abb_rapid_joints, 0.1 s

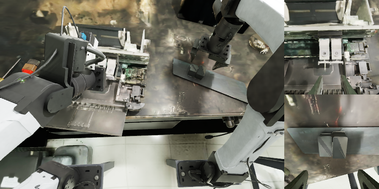R joints -5 119 101 -76 -2 21, 383 -257 104, -5 4 -100, -44 -90 -1, 84. L joints -22 69 49 -30 -8 -10, 314 128 165, 65 -11 -76, -16 -99 0, 32. Camera 66 -4 568, 38 -2 -92, -4 -100 1
T_ROB_R: MoveAbsJ [-5.0,118.6,101.3,-76.1,-2.1,20.7], vmax, fine, tool0;
T_ROB_R: g_MoveTo 84.5;
T_ROB_L: MoveAbsJ [-22.3,68.5,49.1,-30.3,-8.3,-9.8], vmax, fine, tool0;
T_ROB_L: g_MoveTo 31.8;

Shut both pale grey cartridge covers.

T_ROB_R: MoveAbsJ [-4.4,113.5,95.9,-73.3,-0.7,21.4], vmax, fine, tool0;
T_ROB_R: g_MoveTo 85.8;
T_ROB_L: MoveAbsJ [-22.8,67.2,48.4,-29.2,-9.7,-10.4], vmax, fine, tool0;
T_ROB_L: g_MoveTo 31.0;
